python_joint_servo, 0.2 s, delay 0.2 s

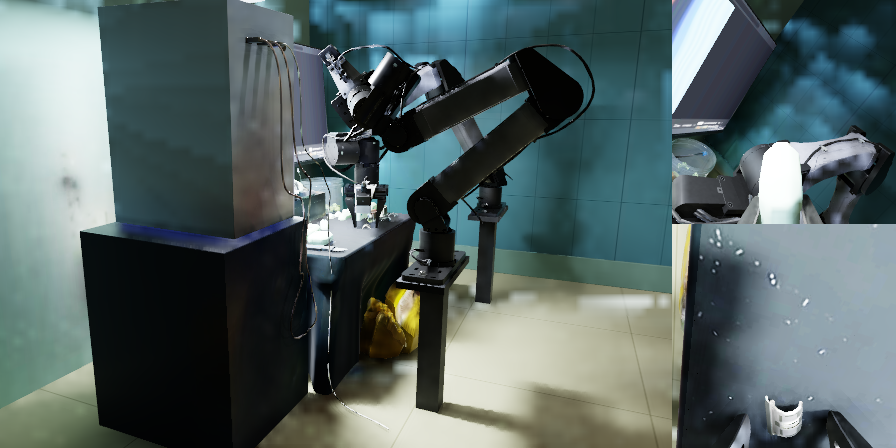R joints 57 128 101 -62 1 -51, 234 51 13, 0 0 -100, 95 31 0, 48. L joints 8 42 15 63 66 -72, 204 186 312, 46 -86 22, -75 -25 61, 20. Camera -209 1203 270, 40 -89 -21, -91 -41 0
right.servo_j([0.994, 2.232, 1.755, -1.078, 0.017, -0.895])
right.gripper.move(0.048)
left.servo_j([0.145, 0.730, 0.262, 1.102, 1.157, -1.264])
left.gripper.move(0.020)

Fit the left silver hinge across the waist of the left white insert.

right.servo_j([0.998, 2.234, 1.747, -1.076, 0.012, -0.891])
right.gripper.move(0.037)
left.gripper.move(0.009)
